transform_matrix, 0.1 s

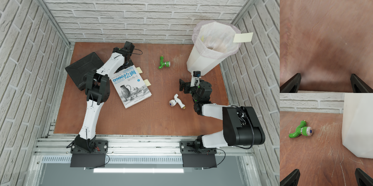R 393 -279 84, 90 11 -42, 12 -99 -1, 89. L 530 152 20, 32 19 -93, 48 -88 -1, 85. Camera -12 37 844, 38 -1 -92, 0 -100 2
right matrix: 0.419 0.120 0.900 0.393 0.044 -0.993 0.112 -0.279 0.907 -0.007 -0.422 0.084; gripper: 0.089
left matrix: 0.816 0.480 0.322 0.530 0.440 -0.877 0.191 0.152 0.374 -0.014 -0.927 0.020; gripper: 0.085

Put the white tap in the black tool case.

left matrix: 0.819 0.472 0.328 0.519 0.432 -0.882 0.190 0.148 0.378 -0.014 -0.926 0.027; gripper: 0.084
